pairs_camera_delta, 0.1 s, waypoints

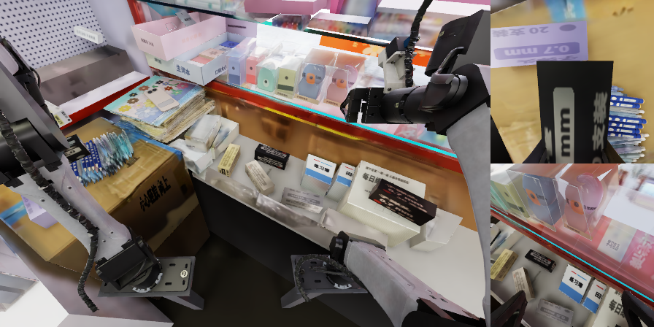R 269 -127 438, -2 -25 97, 100 0 2, 93. L -506 -27 515, -22 74 64, -67 -59 44, 38. Camera 624, 1 -65 -76

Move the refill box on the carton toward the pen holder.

R: position x=+0 y=+0 z=+0 | L: position x=-130 y=+26 z=+15 rotation rx=-0.8 ry=+2.5 rz=+3.4 grip=-13
